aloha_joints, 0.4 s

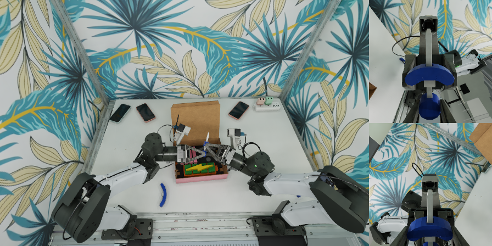R joints 41 77 18 75 -23 68, 232 -22 262, 42 87 24, 50 0 -87, 47. L joints -32 76 31 45 59 -60, 208 5 248, -2 -100 0, -49 1 87, 23. Camera -128 65 859, 62 0 -78, -2 -100 -2
[-0.563, 1.331, 0.544, 0.786, 1.032, -1.039, 0.25, 0.715, 1.338, 0.310, 1.300, -0.401, 1.190, 0.51]

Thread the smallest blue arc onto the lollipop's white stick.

[-0.552, 1.334, 0.546, 0.789, 1.027, -1.040, 0.13, 0.742, 1.340, 0.286, 1.319, -0.375, 1.175, 0.67]
